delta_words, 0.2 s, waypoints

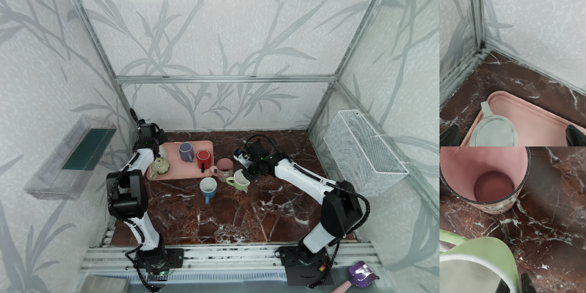R 128 753 465, -27 89 37, 70 -8 71, 8. L -355 705 652, -29 53 79, 88 -18 45, 90. Camera 889, 0 77 64, 100 0 0

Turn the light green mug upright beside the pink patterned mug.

R right 2 down 1 near 13 tipnear 4 cw 4 tipleft 2 close 8 L left 5 down 31 near 11 tipnear 8 cw 2 tipleft 6 open 1
